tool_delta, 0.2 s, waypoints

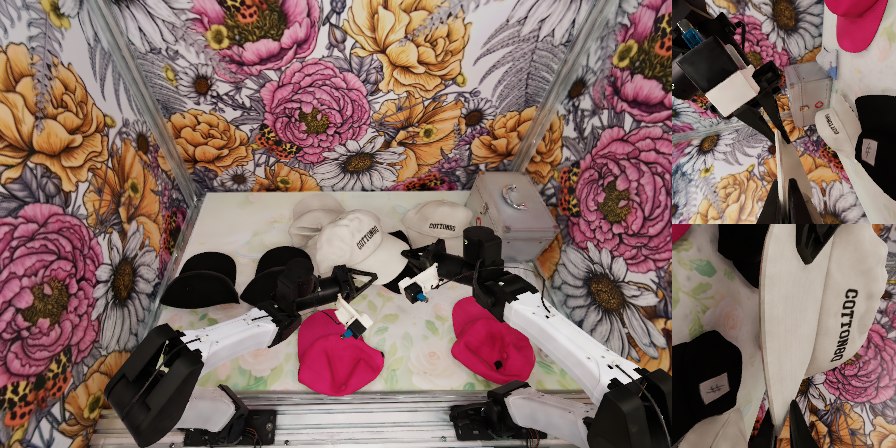R 164 646 451, -73 39 56, -29 -92 27, 10. L 74 646 389, 93 11 34, -16 98 14, 7. Camera 866, -1 76 65, 100 1 0

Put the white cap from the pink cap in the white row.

R500503499498501500490 L501504500499500498493
